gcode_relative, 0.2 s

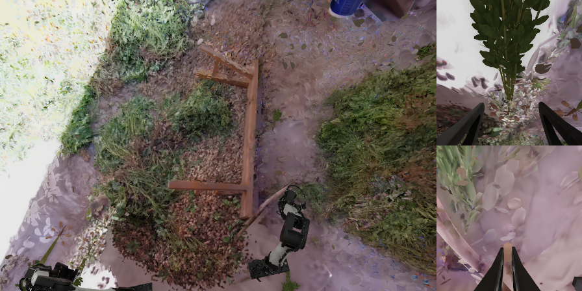R 261 -555 78, 1 -25 -97, -100 -2 0, 12. L 175 706 59, 12 -8 -99, 46 89 -2, 85. Camera 70 -101 1520, 44 -8 -89, -18 -98 0

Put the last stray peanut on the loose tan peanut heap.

T1 G91 G1 X6.9 Y25.8 Z9.1 A-2.2 B-2.4 C5.9 S9.1
T2 G91 G1 X0.0 Y0.0 Z0.0 A0.0 B0.0 C0.0 S84.6
